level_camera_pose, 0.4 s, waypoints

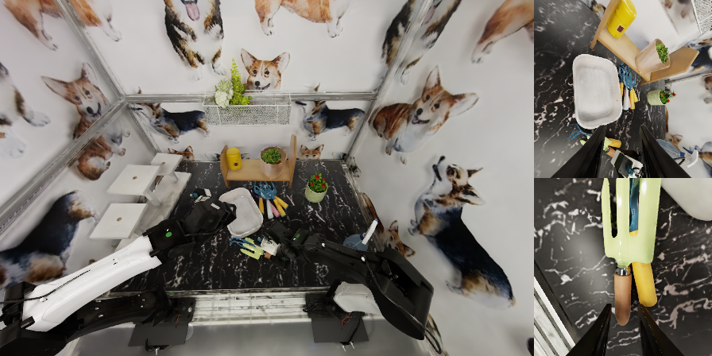R 41 748 215, -26 96 11, 38 -1 93, 35. L -134 548 311, 25 61 75, 75 -61 25, 43. Camera 790, 0 76 65, 100 0 0
R510687304474596511538499593035 L466637328525561575575439525043

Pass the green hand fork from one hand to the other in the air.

R511693303475596511538499593035 L467637328525561575575439525042
